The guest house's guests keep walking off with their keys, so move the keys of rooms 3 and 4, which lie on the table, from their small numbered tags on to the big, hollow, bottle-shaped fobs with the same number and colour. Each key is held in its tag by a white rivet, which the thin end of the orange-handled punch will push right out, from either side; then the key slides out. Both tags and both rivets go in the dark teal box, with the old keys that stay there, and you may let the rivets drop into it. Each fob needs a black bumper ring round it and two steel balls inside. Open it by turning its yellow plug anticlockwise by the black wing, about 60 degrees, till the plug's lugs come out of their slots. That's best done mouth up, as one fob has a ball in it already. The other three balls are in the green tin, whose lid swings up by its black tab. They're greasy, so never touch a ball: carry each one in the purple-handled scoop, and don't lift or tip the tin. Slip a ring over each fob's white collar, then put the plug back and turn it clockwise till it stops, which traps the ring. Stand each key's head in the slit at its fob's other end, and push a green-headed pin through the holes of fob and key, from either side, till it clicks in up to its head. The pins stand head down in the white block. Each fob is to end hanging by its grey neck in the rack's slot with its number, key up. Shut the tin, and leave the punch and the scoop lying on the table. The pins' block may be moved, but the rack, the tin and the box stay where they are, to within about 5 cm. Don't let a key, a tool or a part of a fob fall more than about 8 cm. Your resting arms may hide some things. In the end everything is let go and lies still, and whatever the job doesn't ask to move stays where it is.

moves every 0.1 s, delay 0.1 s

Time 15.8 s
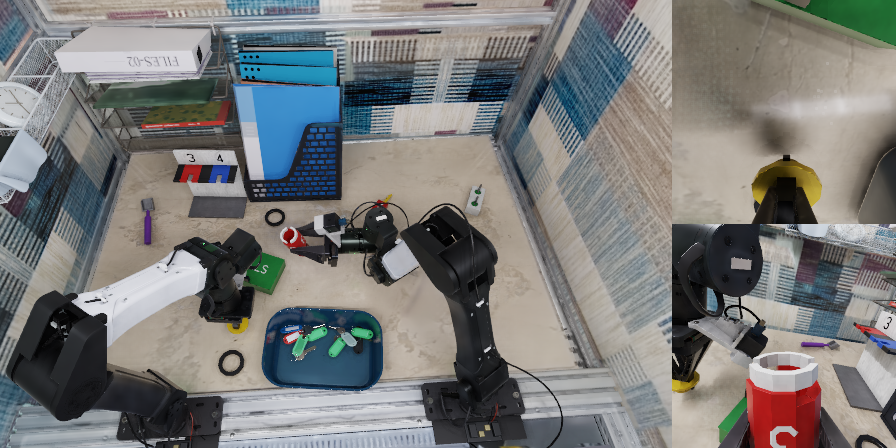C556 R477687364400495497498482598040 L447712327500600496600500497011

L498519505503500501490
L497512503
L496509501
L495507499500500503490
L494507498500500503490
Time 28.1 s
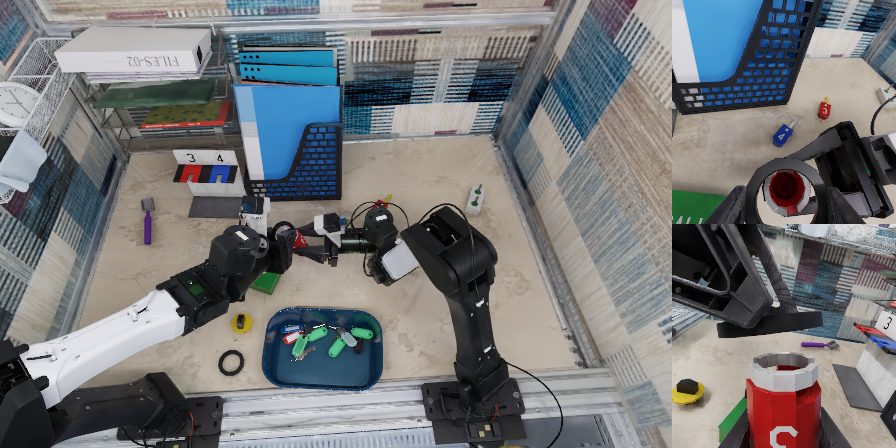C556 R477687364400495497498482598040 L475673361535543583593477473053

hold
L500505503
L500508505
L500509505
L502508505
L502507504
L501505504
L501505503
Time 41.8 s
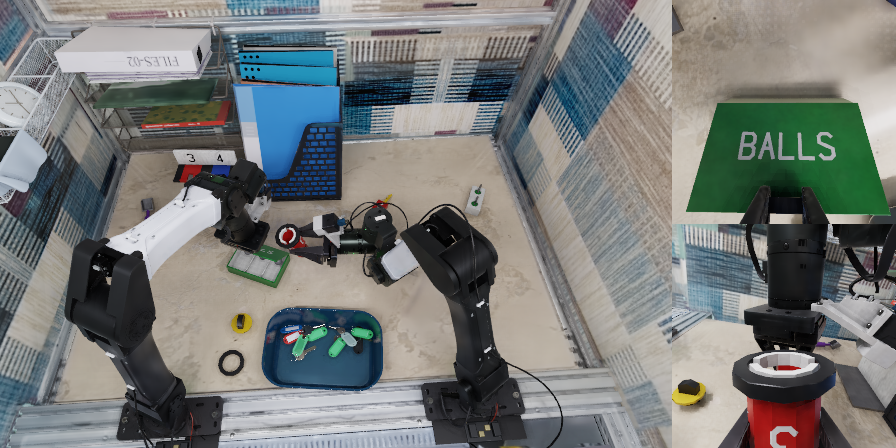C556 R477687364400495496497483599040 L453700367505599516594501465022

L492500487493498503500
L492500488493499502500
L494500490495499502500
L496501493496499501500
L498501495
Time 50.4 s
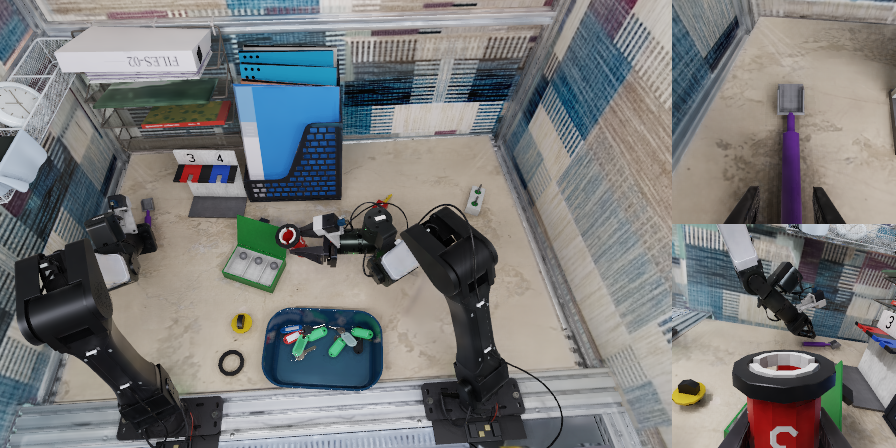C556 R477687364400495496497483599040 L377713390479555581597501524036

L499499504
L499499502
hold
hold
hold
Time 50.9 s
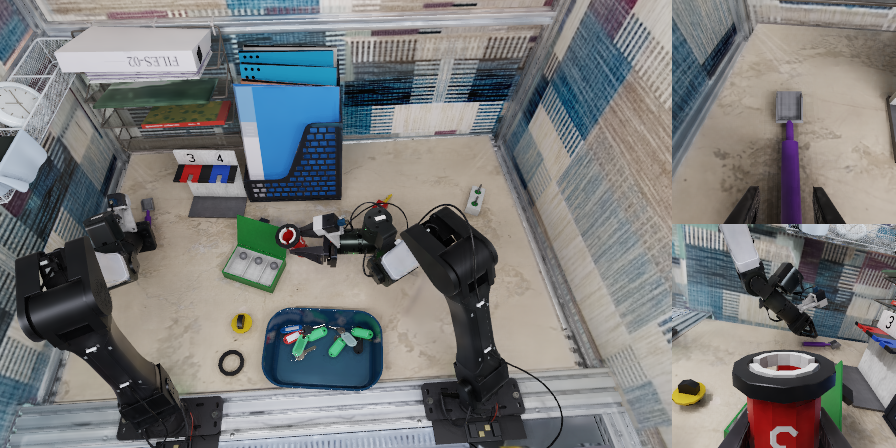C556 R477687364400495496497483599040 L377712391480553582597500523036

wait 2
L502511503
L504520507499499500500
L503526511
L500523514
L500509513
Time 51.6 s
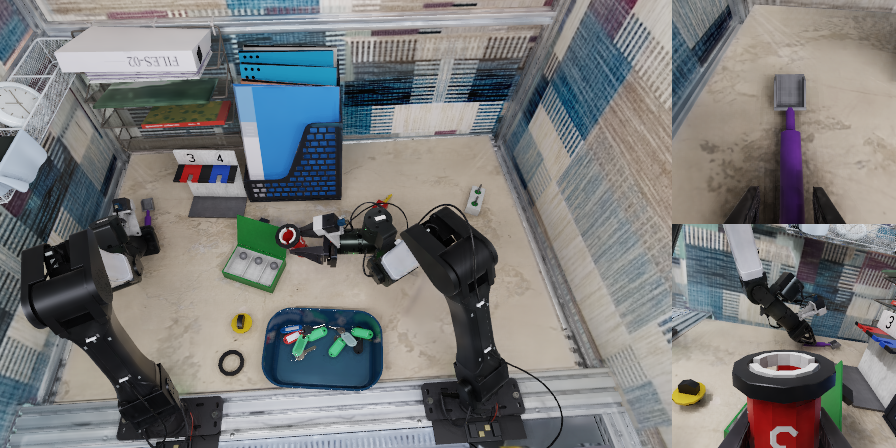C556 R477687364400495496497483599040 L376720392481556581597500523036

L500499509503498501500
L502497503
L503498502
L503500501
L504500500
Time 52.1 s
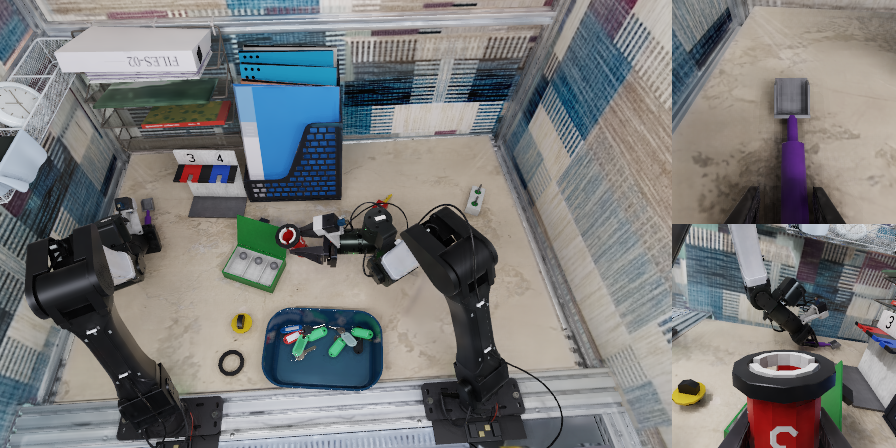C556 R477687364400495496497483599040 L375721395480554582597501524036

L503501500
L502501499
hold
L500501498
L501501498
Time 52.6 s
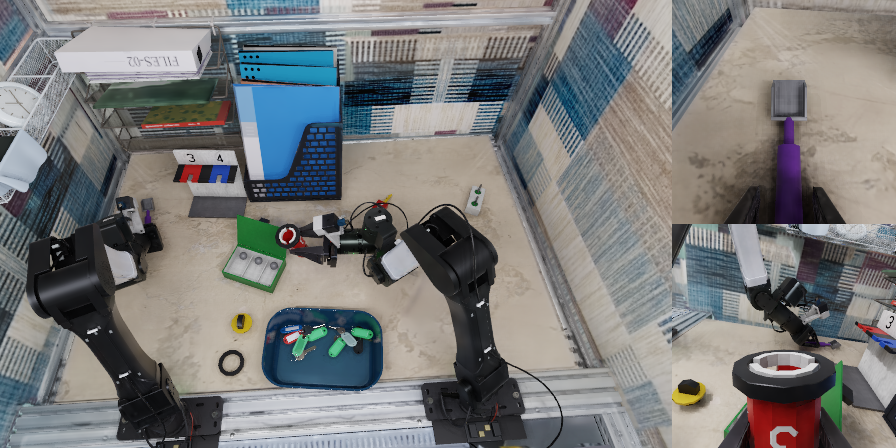C556 R477687364400495496497483599040 L376721395479553582597500525036

L501501499
L501501498
L501501499
L501501499
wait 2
L501500499500501500464
L501500499500501500464
L500500500500501500485
L499500500500500501485
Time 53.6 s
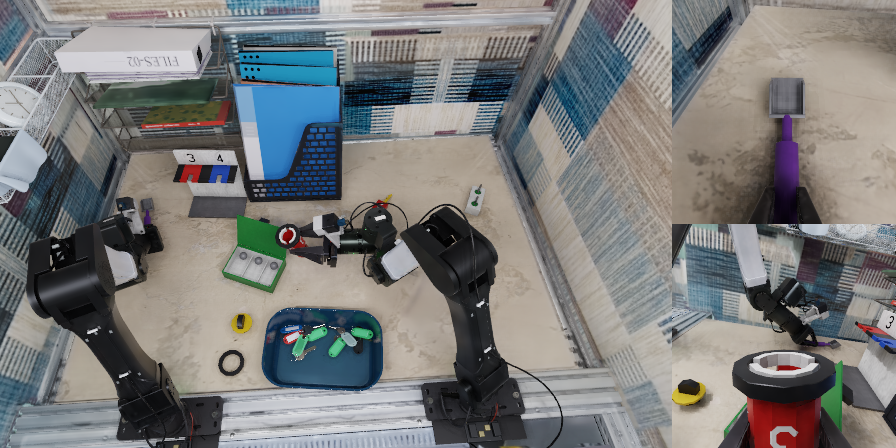C556 R477687364400495496497483599040 L376721395479554582597500525015

L500500500500500501485
L500488500
L500476500
L512463490494504499490
L523452482490507499490
L540453471484512499490
L552464463478516498490
L560479454471518498490
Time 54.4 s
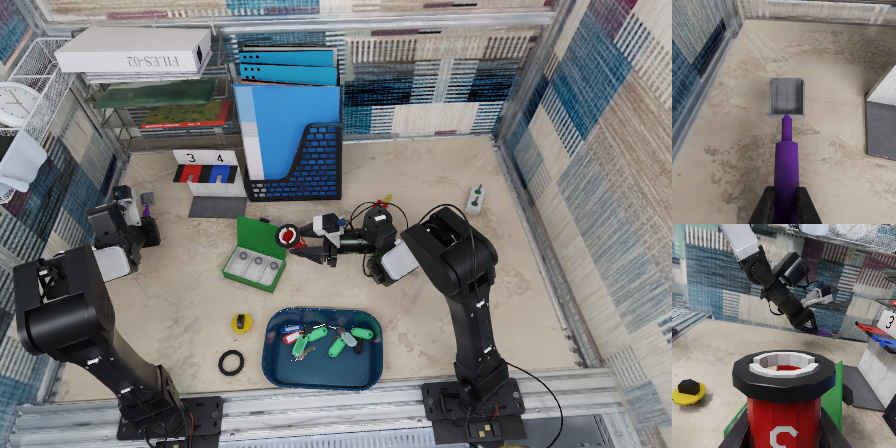C556 R477687364400495496497483599040 L384706390484560578598501519015

L562489447467518498490
L563493442465518499490
L561493438465517501490
L559494436465517503490
L556494434466517505490
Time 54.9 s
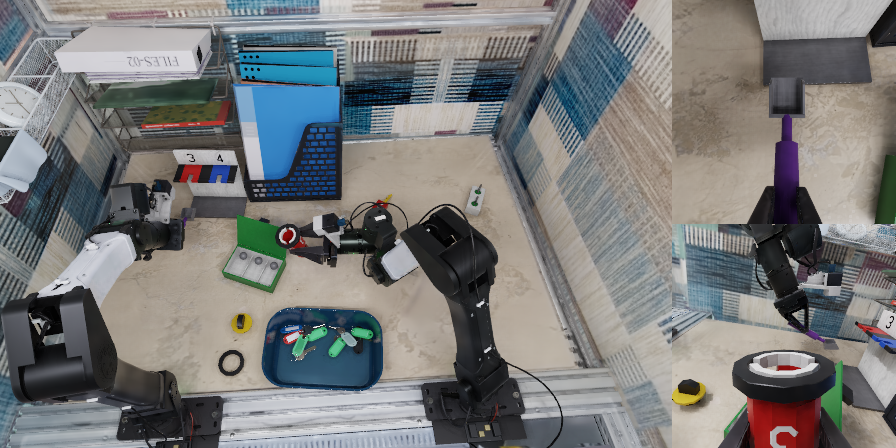C556 R477687364400495496497483599040 L408699377502581559600501495015

L552495435468515507490
L548494437469514508490
L535493447474510508490
L524495456478506508490
L508499470484501507490
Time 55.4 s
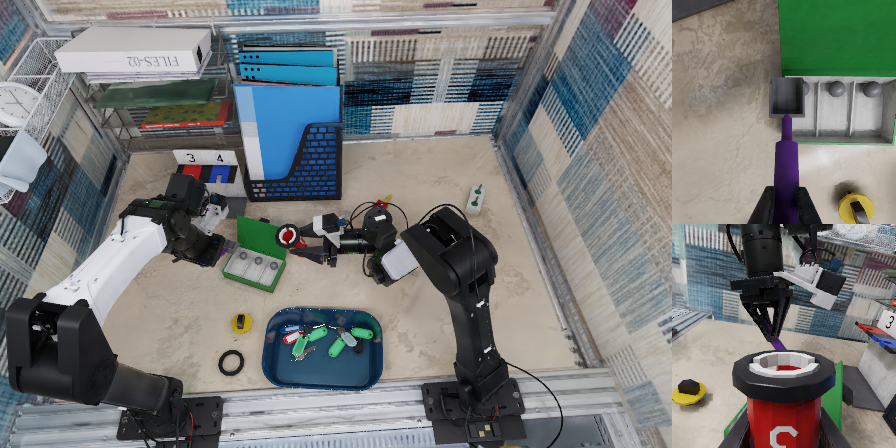C556 R477687364400495496497483599040 L434696357508597524595500468015

L499501479489499505490
L495498488494497504490
L495497494496497503490
L496496496497498502490
L497496496498499502490
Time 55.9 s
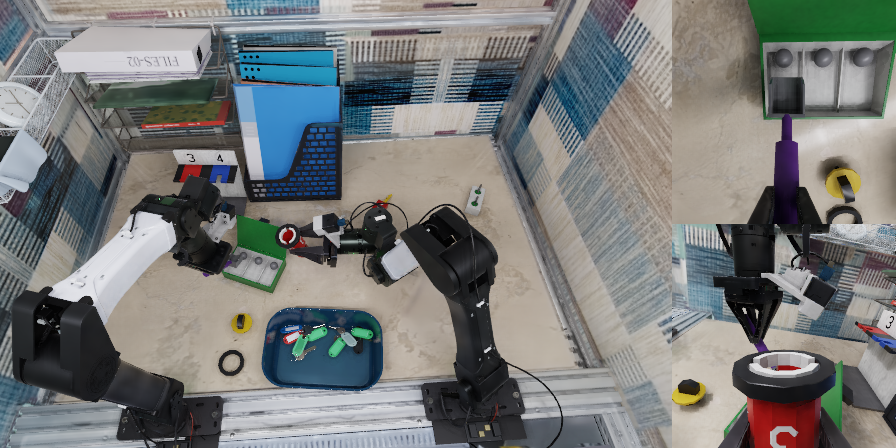C556 R477687364400495496497483599040 L436696352504599514594501467015

L498497497
L498499498
hold
hold
hold
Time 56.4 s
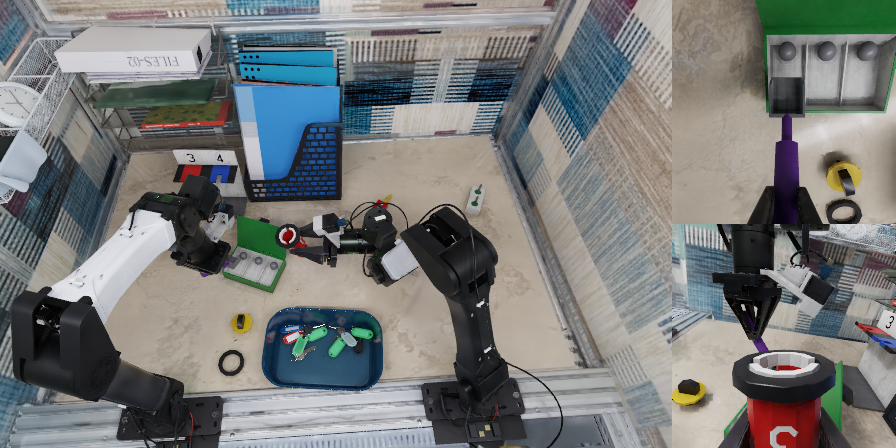C556 R477687364400495496497483599040 L435696351503599513595502468015

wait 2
L501508503499500500490
L502516505
L503522507
L503525507
L502525505
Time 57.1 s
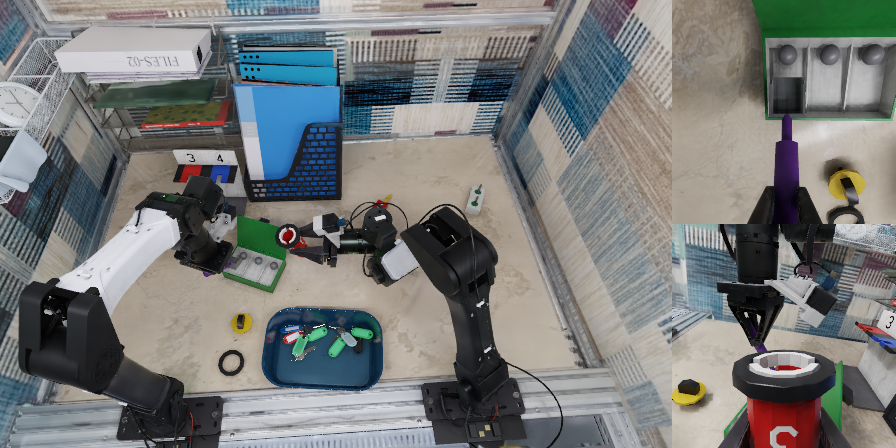C556 R477687364400495496497483599040 L436699352502599511595501467015

L502522504
L501517504
L501513503
L501510504
L501508505
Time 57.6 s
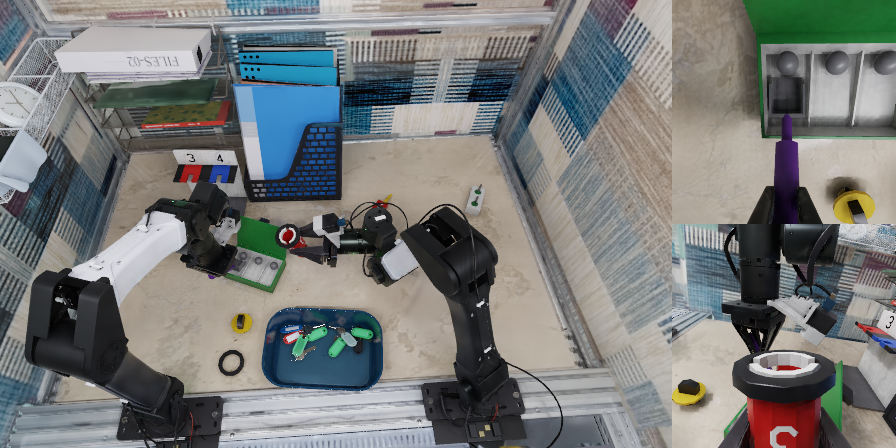C556 R477687364400495496497483599040 L436705354503599512595501467015

L502507506
L503505507
L504503508500501500490
L504503508
L504503508
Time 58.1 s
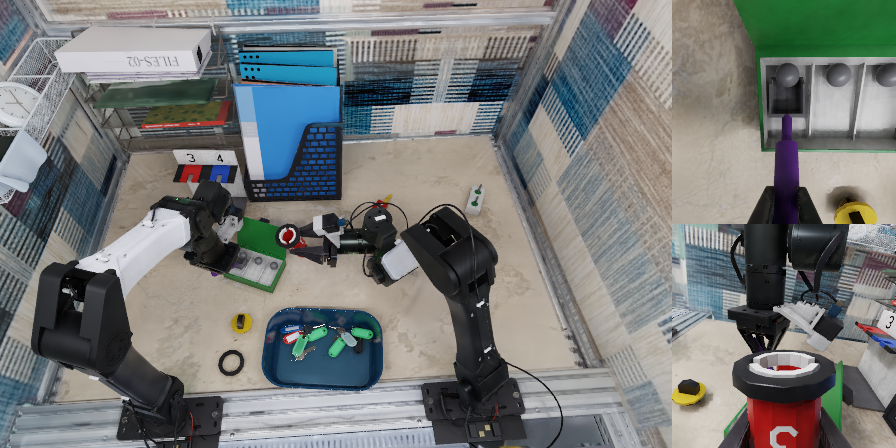C556 R477687364400495496497483599040 L437706357503599512594501467015

L502503506
L501503503
L500502501
L500502501
L500502501
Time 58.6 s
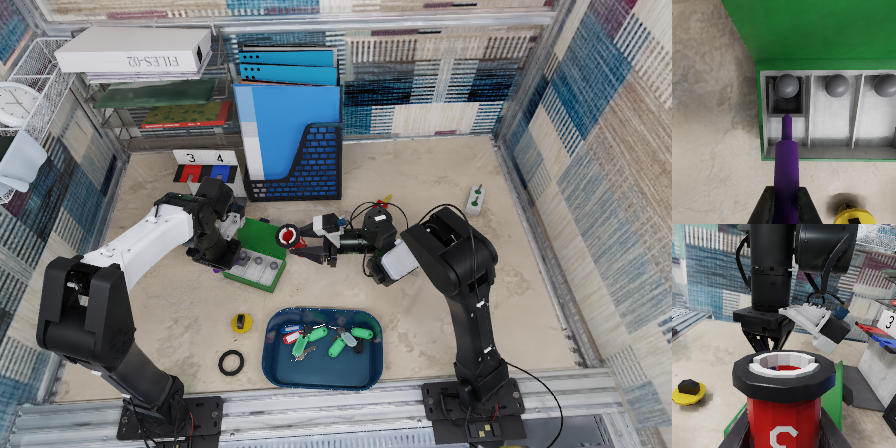C556 R477687364400495496497483599040 L438706358503599512594501467015

L500502501
L500502500
L500502500
L500502500
L500502500
L500502500
L500502499
L500502499
L500502499
L500502500
hold
L500502499
L498504498503500498490
L497507496507499497490
L496510494511499495490
L497511494513500494490
L497511494514500494490
L497510495514500494490
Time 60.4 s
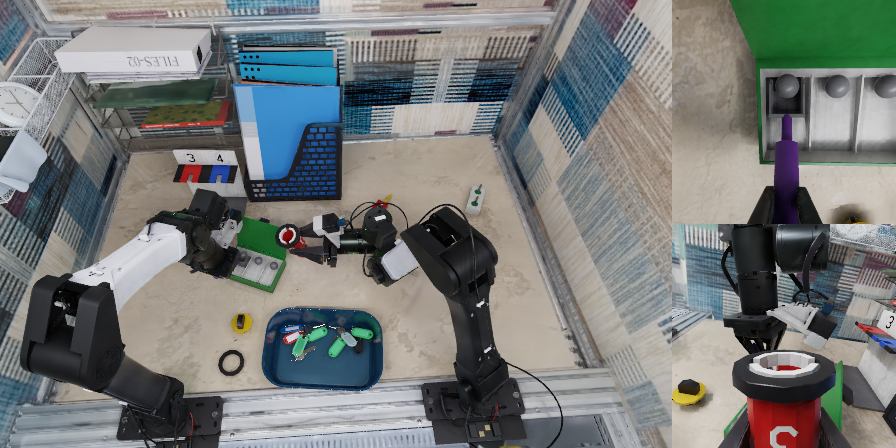C556 R477687364400495496497483599040 L438708357506597522595502467015

L497508496514501494490
L497507496514501494490
L498505497513501495490
L498503497513501495490
L498501498512500495490
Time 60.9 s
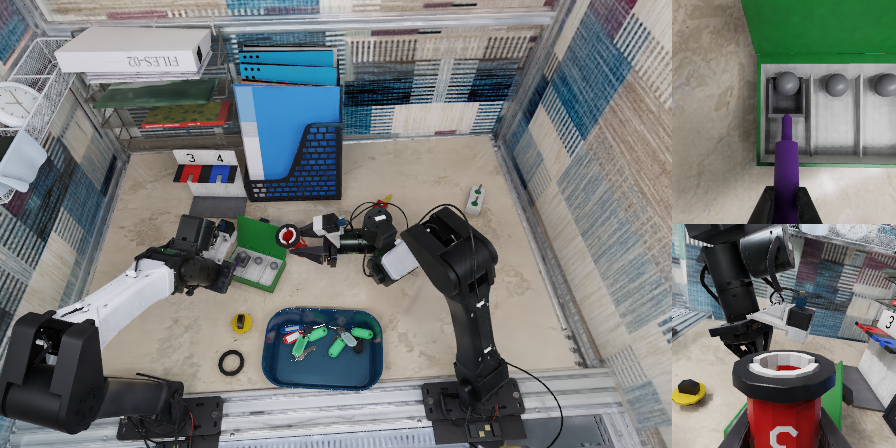C556 R477687364400495496497483599040 L437712355513590541595502468015

L498499498512500495490
L498495498511500495490
L498492499511500495490
L498488498510500496490
L498485497511501496490
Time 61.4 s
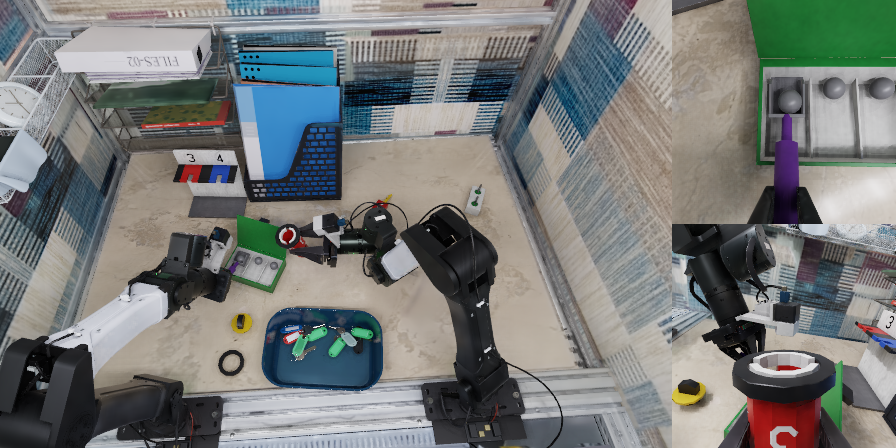C556 R477687364400495496497483599040 L436712354517583553595501468015

L498483497510501496490
L498481498510501496490
L500482501508501497490
L501485503507501498490
L502488503505501498490
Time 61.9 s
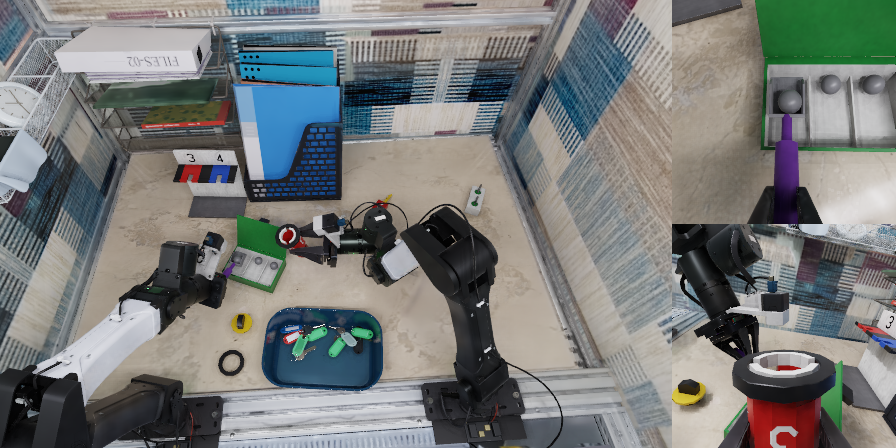C556 R477687364400495496497483599040 L435710352518580558595501468015

L501489503505501498490
L501489503505501498490
L501489503505501498490
L501490503504501498490
L501493503503500499490
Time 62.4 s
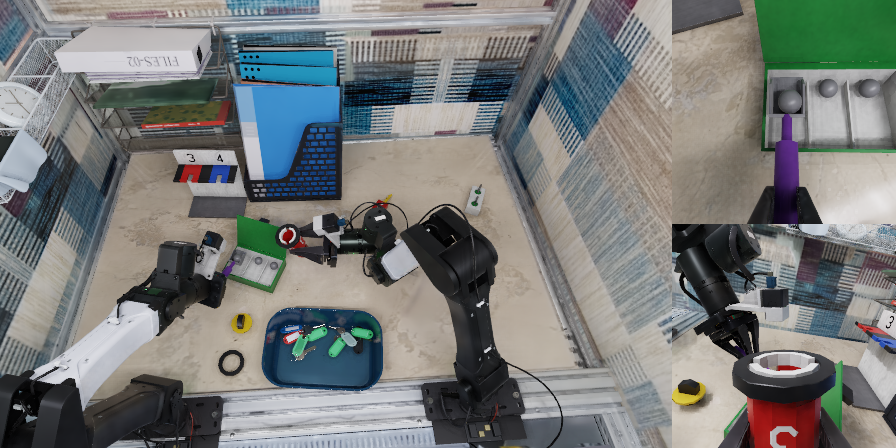C556 R477687364400495496497483599040 L436709352519578559595501468015

L501496502
L501498502
L501498502
L501498502
L500498502
L500498502
hold
L503486499501502500490
L506473498500505500490
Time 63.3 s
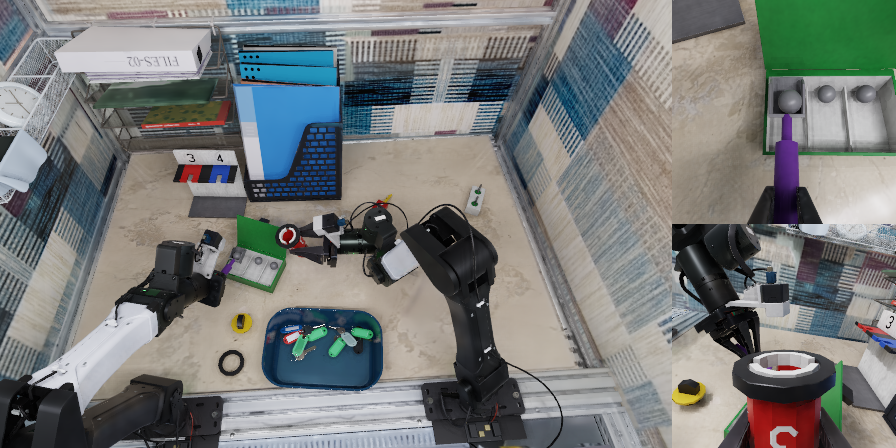C556 R477687364400495496497483599040 L436707352520577561595501468015

L509455496500508500490
L513444495500510500490
L514443489498512500490
L514448483495513501490
L514453480493514502490
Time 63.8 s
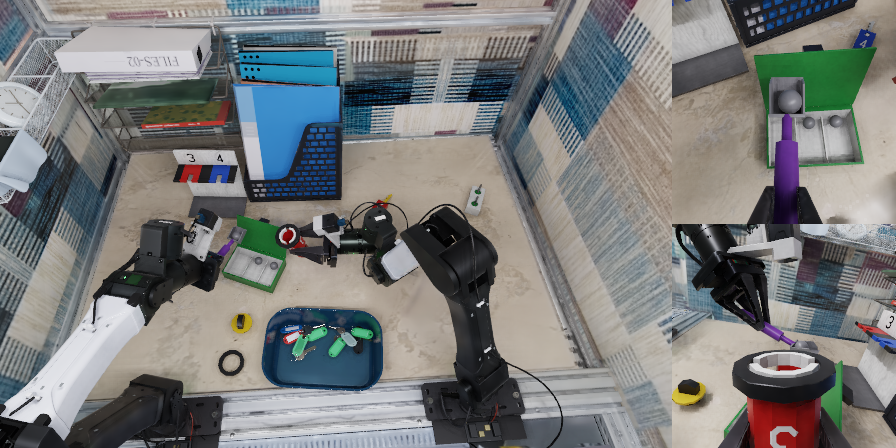C556 R477687364400495496497483599040 L439687354525573564592503461015

L515453479492514502490
L519457477492518502490
L522460475491521502490
L529487472491527503490
L536511469491532504490
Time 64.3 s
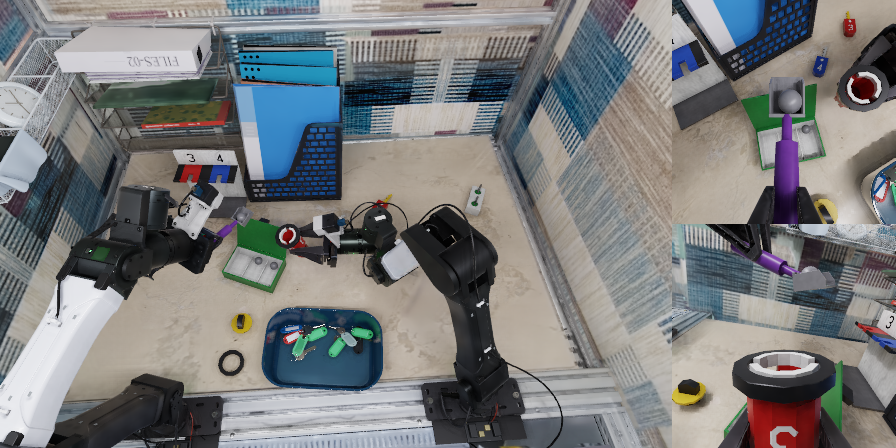C556 R477687364400495496497483599040 L444666352533573560585504448015

L535528476489527505490
L531530487489520506490
L519521495492511505490
L510512496495506503490
L503504497498503501490
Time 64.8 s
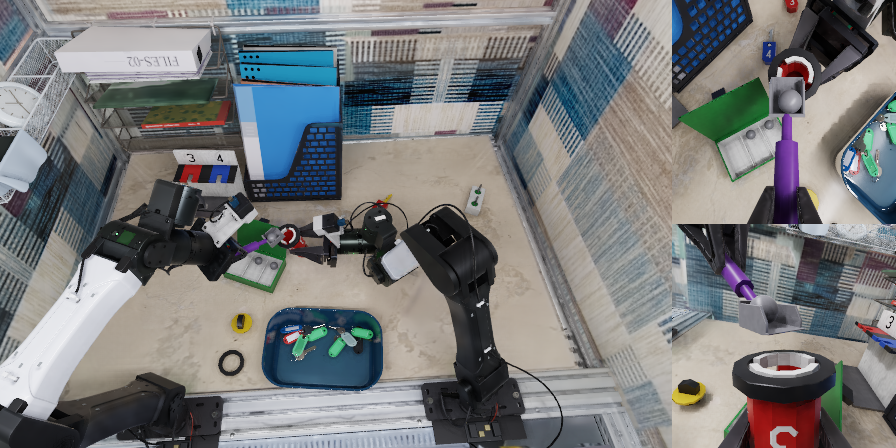C556 R477687364400495496497483599040 L456670347544580541567501426015

L501502497498502501490
L501502497
L501502497
L501502497
L501501497
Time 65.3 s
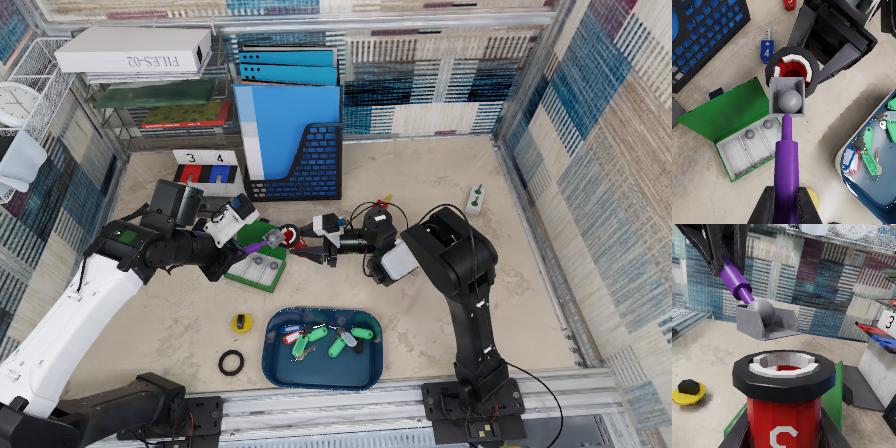C556 R477687364400495496497483599040 L456671347544580540566501425015

L502500498
L502498499
L502498500
L501498500
hold
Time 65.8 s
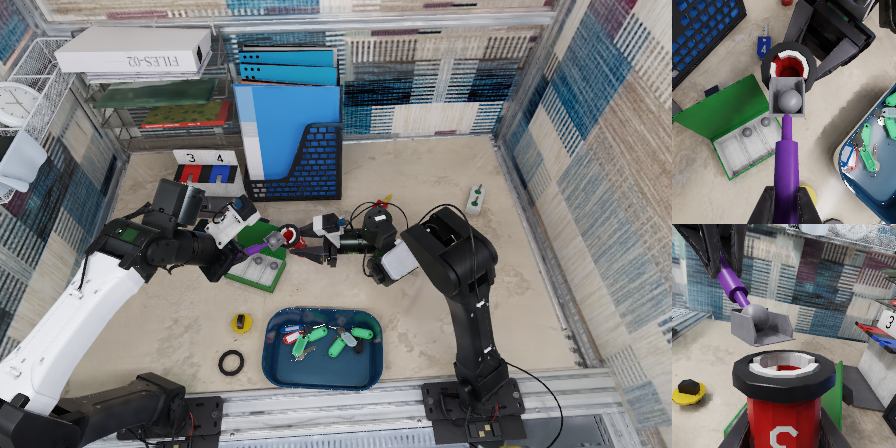C556 R477687364400495496497483599040 L457671346544581539565501424015

hold
L500499499499500501490
L500499498498500504490
L501500498496500506490
L499501500495500508490
L497503501495498508490
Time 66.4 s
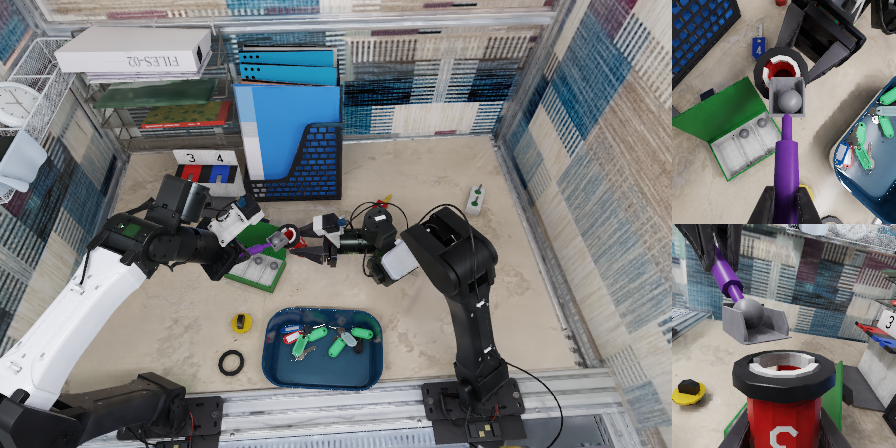C556 R477687364400495496497483599040 L458670346543583536563500423015

L495504501495497509490
L495503499495498508490
L494502500495497508490
L494501500496497507490
L494502499496497507490
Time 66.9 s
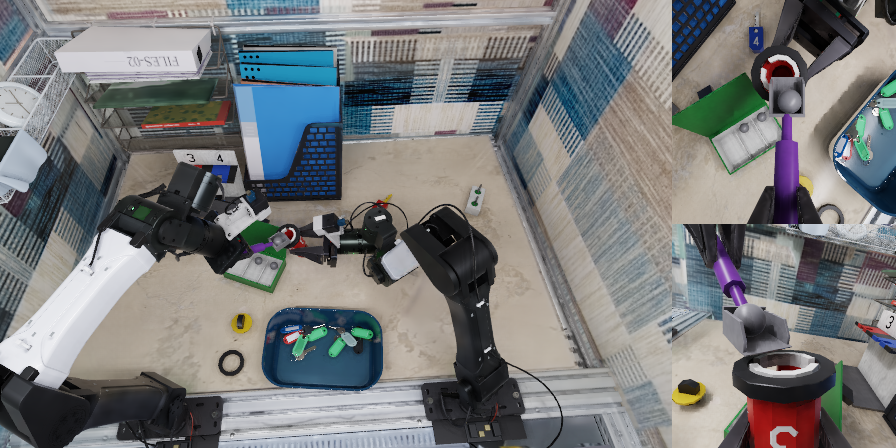C556 R477687364400495496497483599040 L459669347538587531563501422015

L494502499496497506490
L494502499496497506490
L495502500496497506490
L495502499496497506490
L495502500496497507490
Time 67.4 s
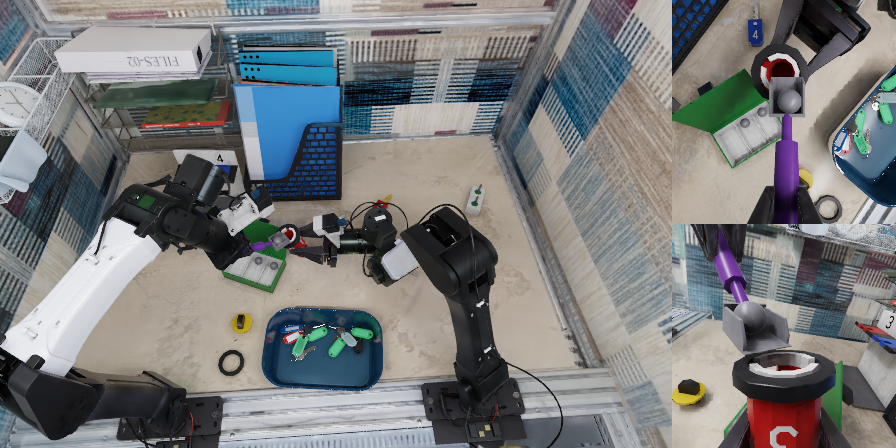C556 R477687364400495496497483599040 L459668347534590528562501422015

L495502499495496507490
L495502500495496507490
L494502499495496507490
L494502499495497507490
L494502499495497507490
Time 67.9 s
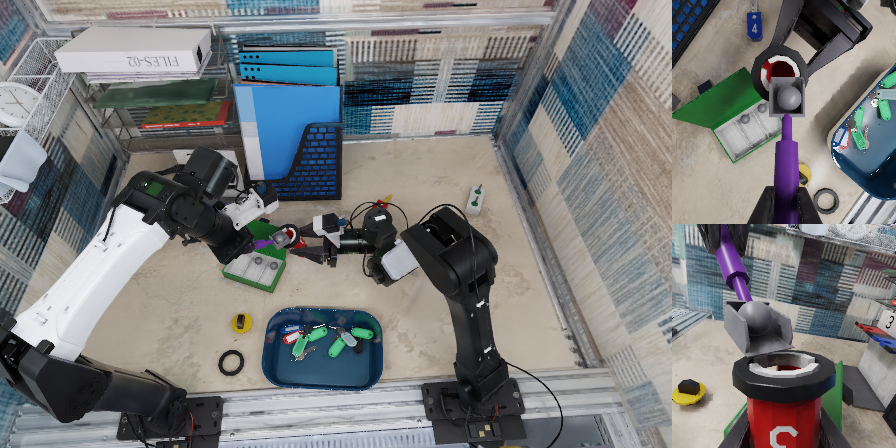C556 R477687364400495496497483599040 L460666348530592524562500422015

L494503498496497506490
L493505497497497505490
L492505497498497505490
L493505498498497504490
L494504499499497504490
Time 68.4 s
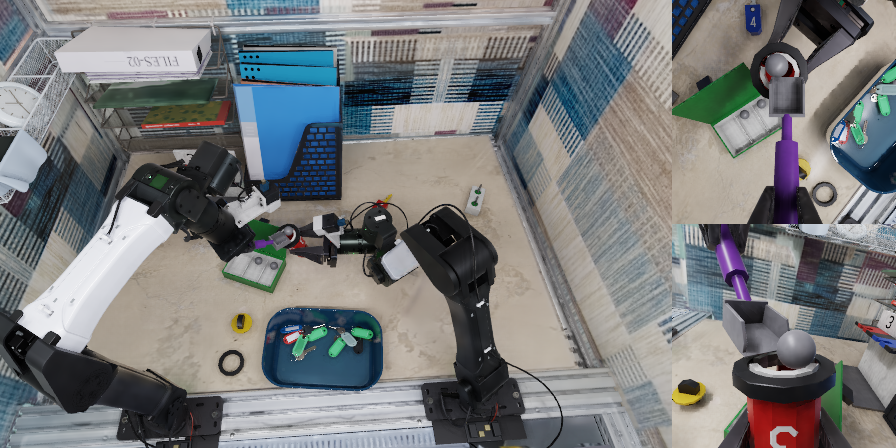C556 R477687364400495496497483599040 L460666347527594522563500422015

L495503500499498503490
L497503500
L498503500
L499502500
hold
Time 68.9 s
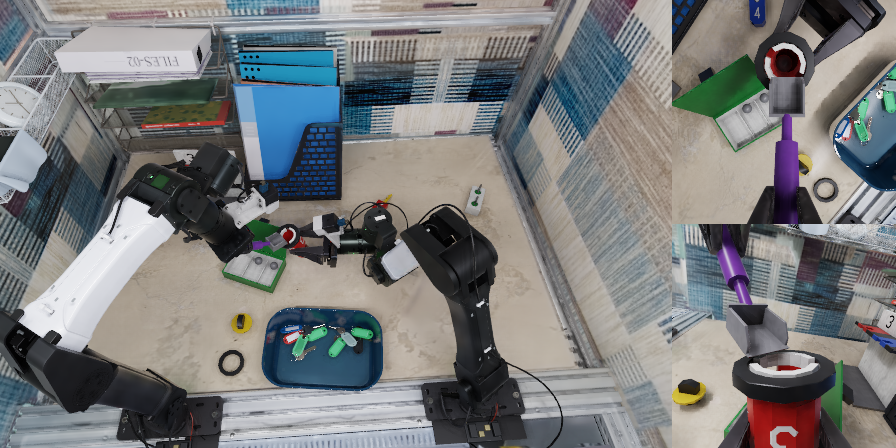C556 R477687364400495496497483599040 L459667347524595522564501423015

hold
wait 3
L490495492502499497490
L481491485505499494490
L466502470502489497490
L458512460499481501490
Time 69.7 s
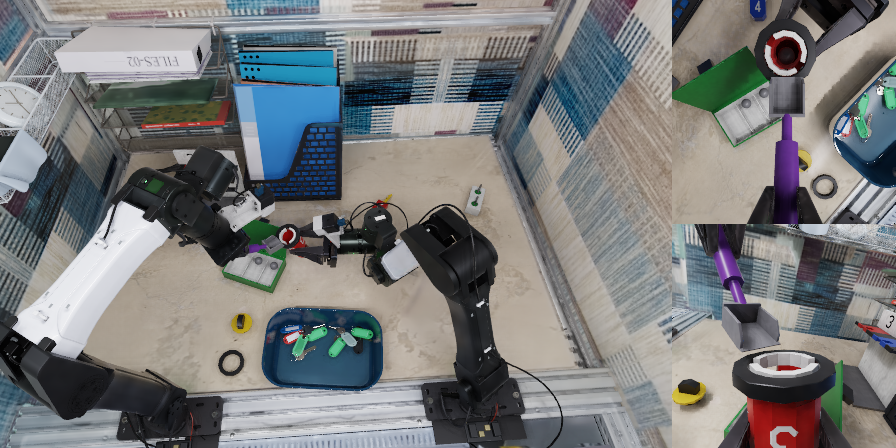C556 R477687364400495496497483599040 L457667346524595522565501424015

L465536474493473505490
L472555494489467509490
L485565521488467509490
L496564539491469508490
L502549544496475505490
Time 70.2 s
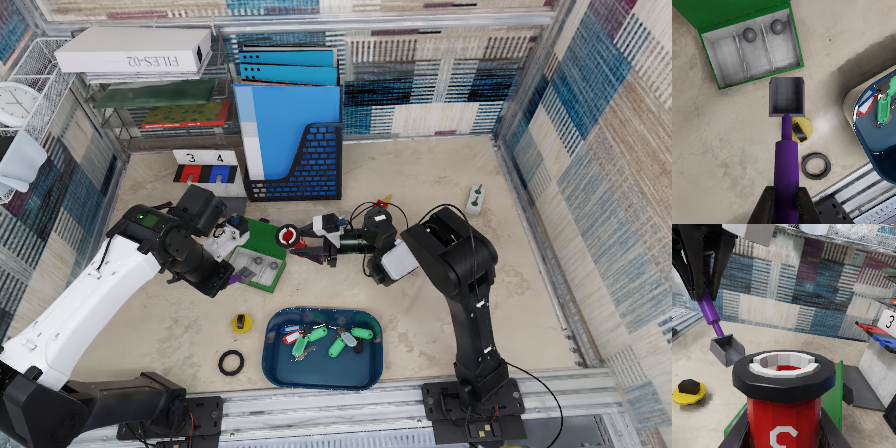C556 R477687364400495496497483599040 L445683336510599514585499448015

L504537539499480502490
L501519525502487500490
L498508514503492500490
L496502506502495500490
L495502502501497501490
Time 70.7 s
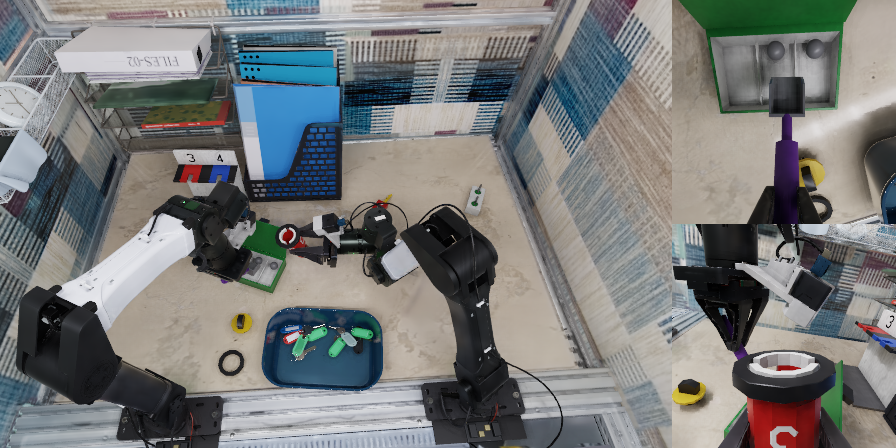C556 R477687364400495496497483599040 L447695347504599512593500464015

L495502501
L495502501
L495502500
L496502499
L498501499
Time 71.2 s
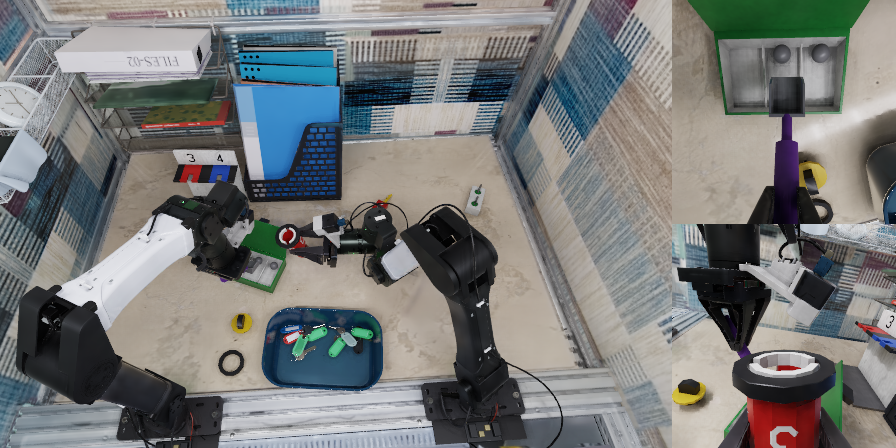C556 R477687364400495496497483599040 L446695348504599513594501466015

hold
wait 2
L500507502
L500515505499500501490
L500521507
L502525508
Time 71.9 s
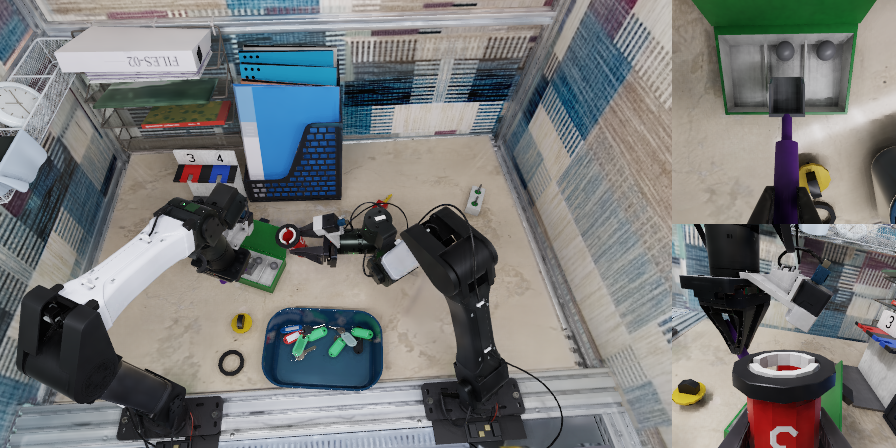C556 R477687364400495496497483599040 L446698348503599512594501467015

L502523508
L503520508
L503513508
L502510506
L502507507
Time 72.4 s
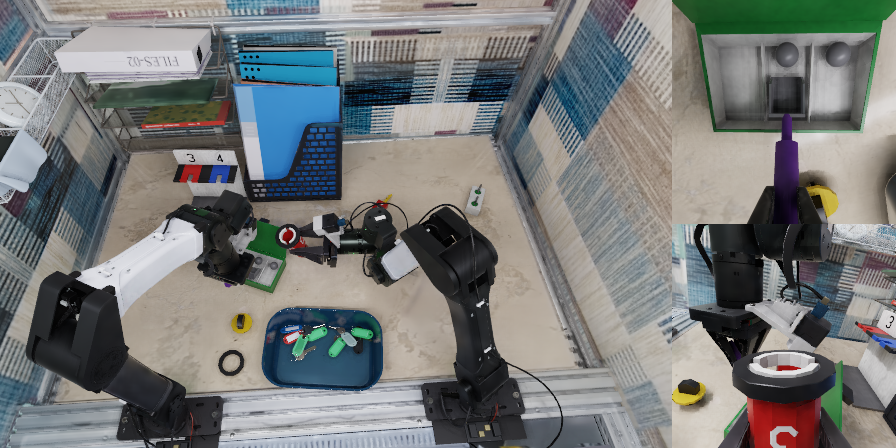C556 R477687364400495496497483599040 L446705349502599511594502467015

L503505508
L503504510
L504503511
L504502511
L504502510
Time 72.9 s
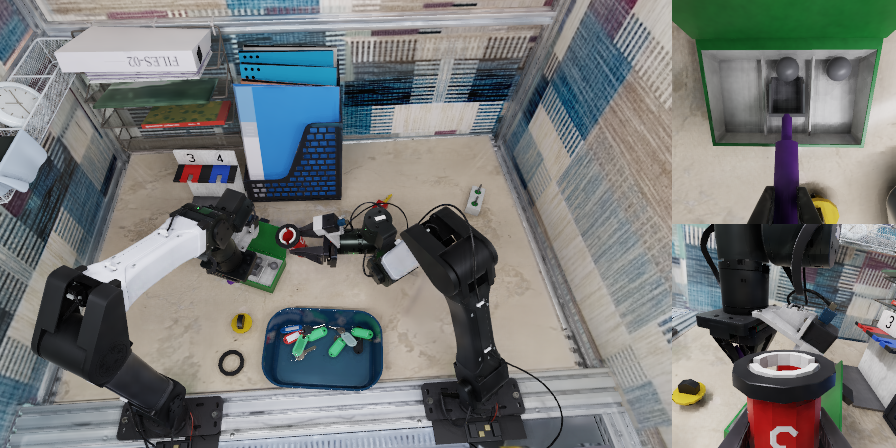C556 R477687364400495496497483599040 L447706352502599512595502468015

L504502510
L503502508
L502502506
L501502504
L501502503
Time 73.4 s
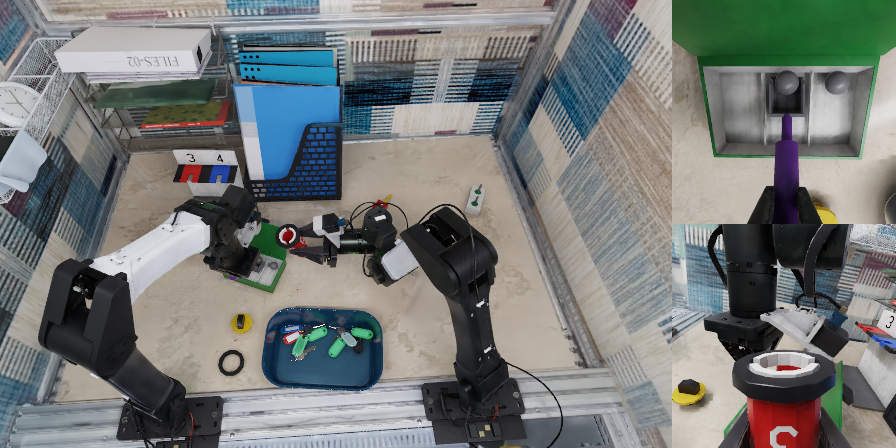C556 R477687364400495496497483599040 L448706354502599512595502468015

L500502502
hold
hold
hold
L500504497503500498490
